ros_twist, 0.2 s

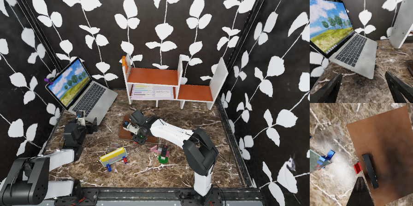R 280 20 86, 22 32 -92, 90 -44 6, 0. L 372 322 133, 96 7 -26, 4 -99 -11, 96. Camera -131 -64 882, 65 -1 -76, 0 -100 2

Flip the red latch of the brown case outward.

right_twist: {linear: {x: -0.005, y: 0.010, z: -0.027}, angular: {x: -0.03, y: 0.04, z: 0.06}}
right_gripper: {position: 0.000}
left_twist: {linear: {x: 0.000, y: 0.000, z: 0.000}, angular: {x: 0.00, y: 0.00, z: 0.00}}
left_gripper: {position: 0.096}
